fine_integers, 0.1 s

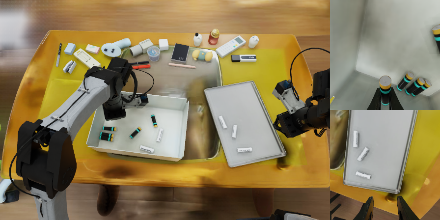R 288 -346 165, 28 10 -95, 33 -94 -1, 35. L 405 178 63, 11 13 -99, -98 -18 -13, 13. Camera 36 21 818, 44 -3 -90, -6 -100 0
28761,-34556,16474,-30082,-5113,-4558,3550,40489,17764,6344,-22893,18933,21,1325

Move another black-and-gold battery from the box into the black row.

28778,-34527,16475,-30092,-5094,-4548,3582,40146,18306,6249,-20201,21872,-187,0
